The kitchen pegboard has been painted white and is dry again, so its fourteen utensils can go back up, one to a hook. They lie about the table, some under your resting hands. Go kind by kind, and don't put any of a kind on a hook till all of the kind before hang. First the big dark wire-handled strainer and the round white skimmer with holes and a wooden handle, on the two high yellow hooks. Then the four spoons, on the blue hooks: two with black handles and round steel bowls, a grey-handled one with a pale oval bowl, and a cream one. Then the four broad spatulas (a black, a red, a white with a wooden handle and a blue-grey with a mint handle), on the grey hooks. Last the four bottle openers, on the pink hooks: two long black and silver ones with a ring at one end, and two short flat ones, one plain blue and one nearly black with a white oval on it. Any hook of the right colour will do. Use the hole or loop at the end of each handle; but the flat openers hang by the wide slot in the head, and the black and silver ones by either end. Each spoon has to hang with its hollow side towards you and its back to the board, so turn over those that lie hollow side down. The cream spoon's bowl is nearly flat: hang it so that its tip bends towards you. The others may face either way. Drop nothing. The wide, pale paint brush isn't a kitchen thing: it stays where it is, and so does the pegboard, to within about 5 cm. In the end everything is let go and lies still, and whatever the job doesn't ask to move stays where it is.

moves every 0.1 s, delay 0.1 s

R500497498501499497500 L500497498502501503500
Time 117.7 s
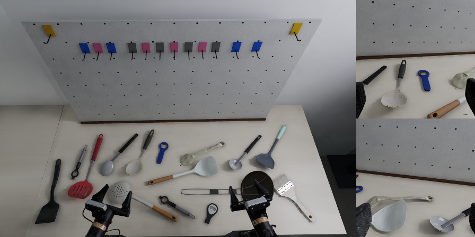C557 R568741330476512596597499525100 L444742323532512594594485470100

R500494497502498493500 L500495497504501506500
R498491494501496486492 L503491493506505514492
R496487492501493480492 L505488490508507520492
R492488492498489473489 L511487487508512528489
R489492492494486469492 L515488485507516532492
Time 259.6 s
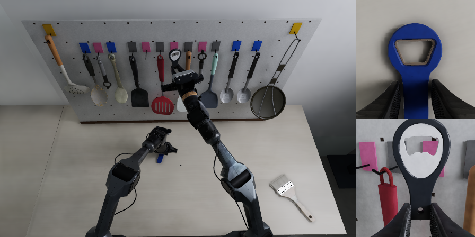C557 R499670421465492593593501536020 L482794388504599515597500476031

R500531518496502497490 L499496500
R500531518495502497490 L499496500
R500532518495502497490 L499496500
R500531518495501497490 L499496501
R500531517495501497490 L499497500
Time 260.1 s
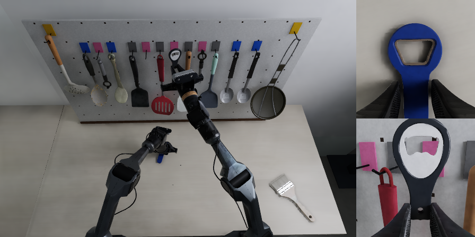C557 R499670421465492593594501535020 L482793388504599515597499476031

R500532517495501497490 L500498501
R500532518495501497490
R500532518495501497490
R500531517495501497490
R500531517495501497490
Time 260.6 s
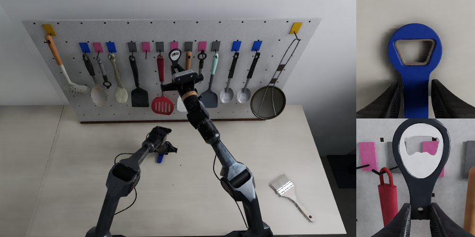C557 R499670421465492593593501535020 L482793388504599514597500476031

R500500500500500500490 L500500500
hold
R500504503
R500506504
R499508505
R497508504
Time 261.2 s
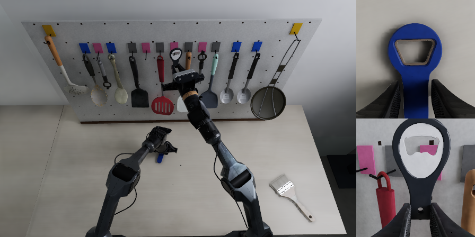C557 R499669421465491593594501535020 L482793388504599514597500476031

R497508504
R497508504
R498507504
R497507500
R497506497
R498510494498499499490
R499513492497500498490
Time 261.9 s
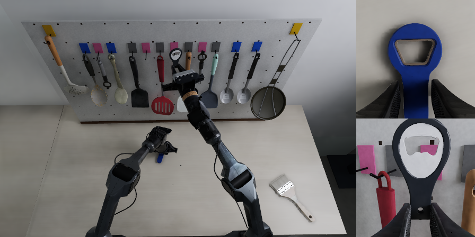C557 R499670421465491593594501535020 L482793388504599514597500476031

R499517493496500498490
R499517494496501497490
R498514495496501498490
R497513496496501498490
R499508498
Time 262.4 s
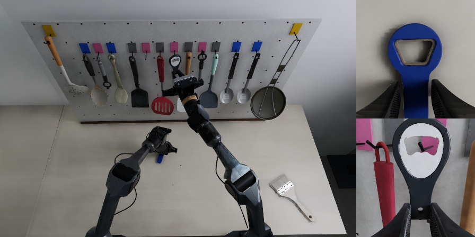C557 R499678421465497594594498535020 L482793388504599514597500476031

R500504500
R499504500
R499504501
R499504500
R499504500
R498504499
R498504499
R499504499
R500504500
R500504500
R500503500
R500503500
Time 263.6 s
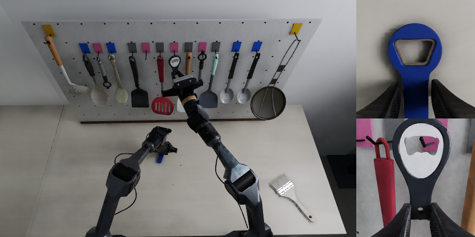C557 R499678421465497594594498535020 L482793388504599514597500476031

R500503500
R500503501
R500503501
R500503501
R500503501
R500502501
R500502501
R500502501
hold
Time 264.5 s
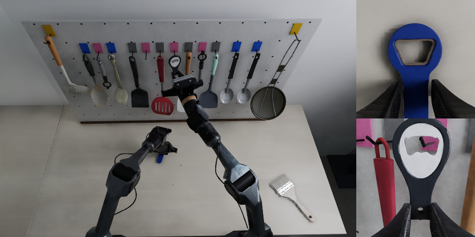C557 R499678421466498594594499534020 L482793388504599514597500476031

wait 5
R500501502
R500501503
R500500505
R500500506
R500500508
R501500509
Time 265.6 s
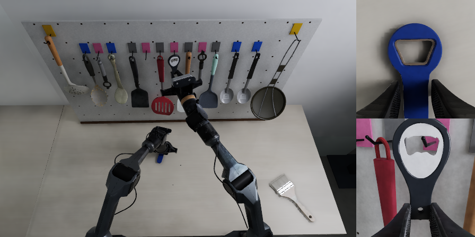C557 R498679422465499594594499535020 L482793388504599514597500476031

R502498510
R503497510
R504496509
R504497508
R505497505
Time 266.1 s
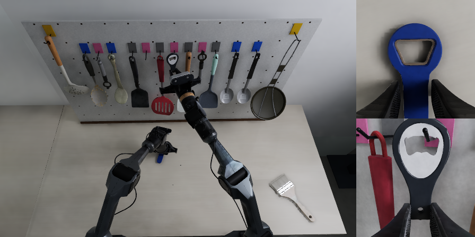C557 R497680426465499594594498535020 L482793388504599514597500476031

R505497503
R505497502
R505497502
R505497502
R506497502
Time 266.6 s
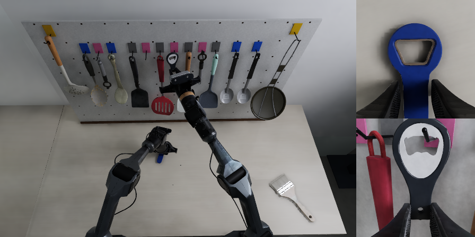C557 R497680426465499594594498535020 L482793388504599514597500476031

R505497501
R505497501
R504498501
R503498500
R502498500
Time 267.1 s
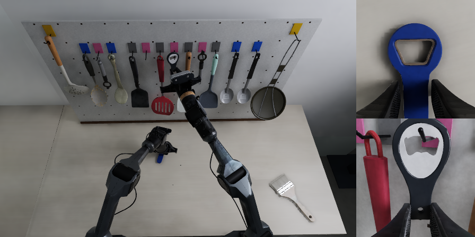C557 R498680427465499594594498535020 L482793388504599514597500476031

R501498499
R500498499
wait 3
R500499499501500500520 L500496500
R500499499501500500520 L500492500
R500499500501500500515 L499478498503500501490
R498491497 L497465497506500501490
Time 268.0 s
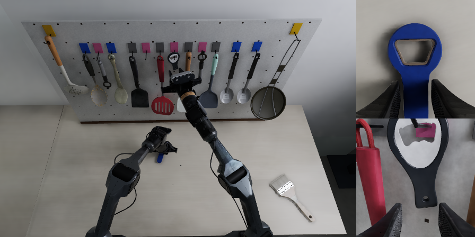C557 R498683428466501594594500534038 L482792388504599515597499476031

R498489492503499500500 L494445495513499502490
R499490489503499500500 L493433494518499503490
R502491482 L493422495524499503490
R504490475503498501500 L493416498528499501490
R503489470503498501500 L492413500531498499490
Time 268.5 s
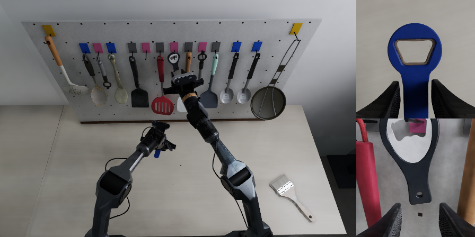C557 R502683425468502595595498532038 L480763385501592539597508478031

R502488468504497501500 L491412502532498497490
R499489473503497501500 L491411504532498495490
R497491479503497501500 L492410506532498493490
R495492486502497501500 L493410508532498492490
R494494491502497501500 L493410509532498491490
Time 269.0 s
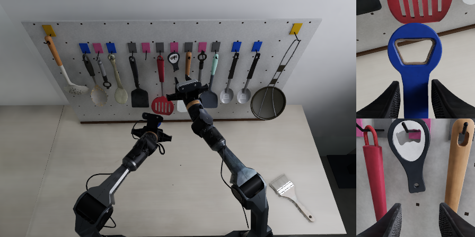C557 R504681417468500595595498532038 L476729386504569572598510485031

R494494493502497501500 L493411511532498491490
R493495494502497500500 L494411513532499491490
R494494494 L495411520532499492490
R494494494 L495410525533499492490
R495495495 L494421532530499493490
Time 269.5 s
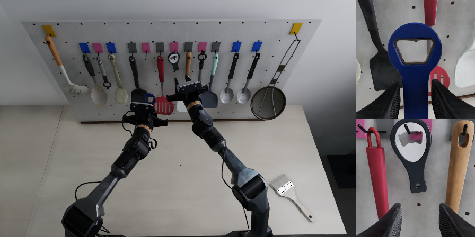C557 R504681416467499595595498533038 L473693390507531595600504491031

R496497496 L495434539526498495490
R498499498 L498458543518498497490
L500474543512499499490
L501488535507500500490
L502495527504500500490
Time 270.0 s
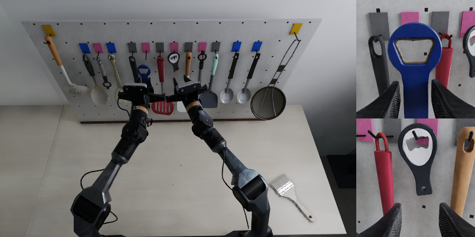C557 R503680415466498594594498534038 L470670406506501600600500494031

L502499518
L502500512
L501501507
L501500505
L501500504
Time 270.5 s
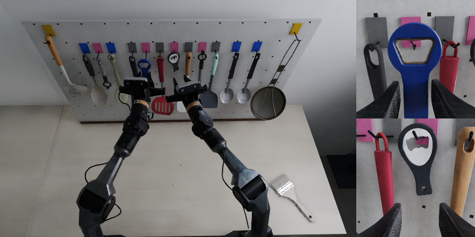C557 R503680415466498594594498534038 L470670410505500600600500495031

L501500504
L501501504
L501501504
L501501503
hold
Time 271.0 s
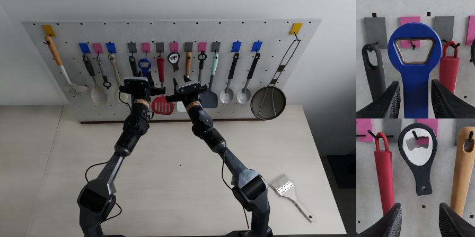C557 R503680415466498594594498534038 L471670411506499600600500494031

hold
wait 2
L500500503
L500501507
L500502510
L500504512
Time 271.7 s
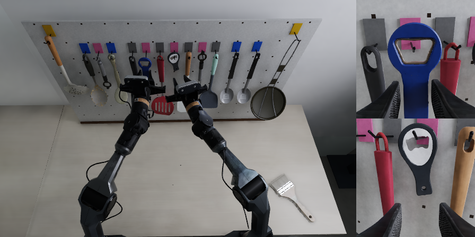C557 R503680415466498594594498534038 L470670412506499600600500494031

L501504512
L501503512
L502502511
L502502511
L501503511
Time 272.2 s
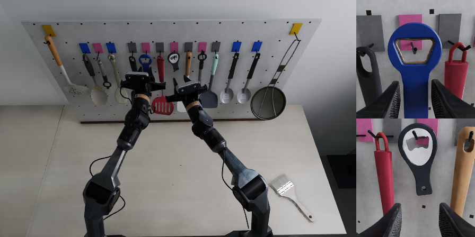C557 R503680415466498594594498534038 L471671418506499600600500494031

L500504512
L499504513
L499505514
L500506509
L500508505
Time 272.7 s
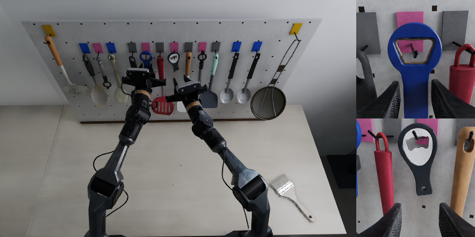C557 R503680415466498594594498534038 L471672423506499600600500494031

L500505501
L500503500
L500503500
L500503500
L500503500
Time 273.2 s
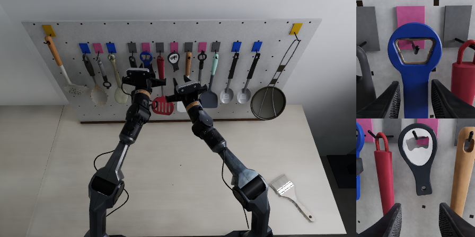C557 R503680415466498594594498534038 L471673424506499600600500494031

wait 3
L500498499
L500498499
L499498499
L499498499
hold
hold
R502500497 L500499499500500500520
R504500494 L500499500500500500520
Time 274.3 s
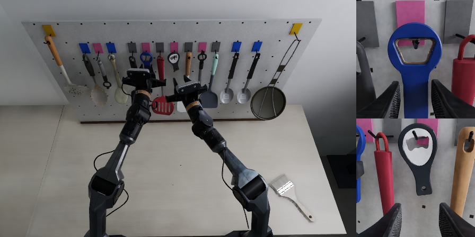C557 R503680415466498594594498534038 L470674424506500600600500494034

R508500486 L500500500500500500516
R511499479
R514499472 L500500496
R514498469 L500500491
R513498469 L499500479
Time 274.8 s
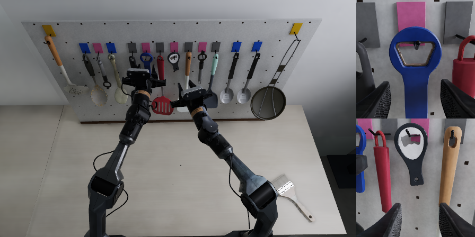C557 R509680406466499594594497534038 L470674423505500600600500495050

R512499471 L499500470
R509499478 L500500462
R506500485 L502499457
R503501492 L503499458
R500501497 L502500460
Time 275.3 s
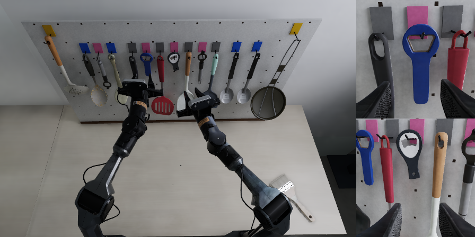C557 R513679398466498594594498534038 L468673409505499600600500495050

R499501499 L501501470
R498501499 L500503478
R498501500 L499503489
L499504496
L499504499
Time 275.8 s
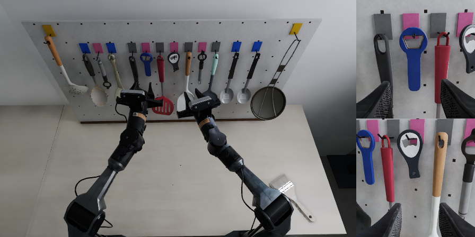C557 R513679397465498594594498535038 L469672399507498600600500493050

L500504500
L500504500
L500503500
L500503500
L500503500
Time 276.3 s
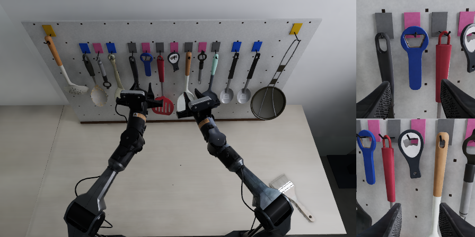C557 R513679397465498594594498535038 L469672398506498600600500494050

L501502500
hold
hold
hold
hold
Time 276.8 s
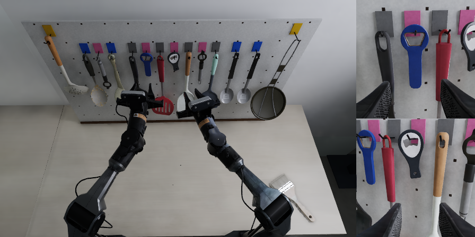C557 R513679397465498594594498535038 L469673398506498600600500494050

hold
hold
hold
hold
hold
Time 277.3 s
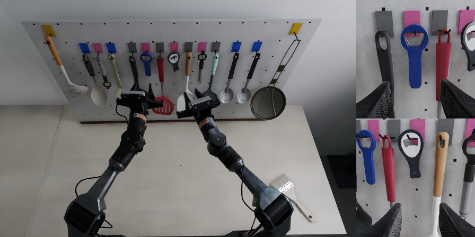C557 R513679397465498594594498535038 L469673398506498600600500494050

hold
hold
hold
hold
hold
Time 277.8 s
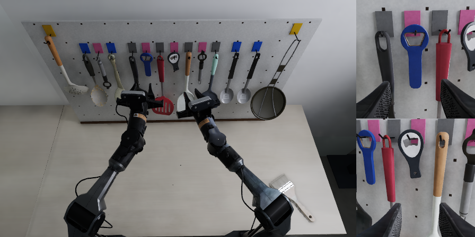C557 R513679397465498594594498535038 L469673398506498600600500494050

done
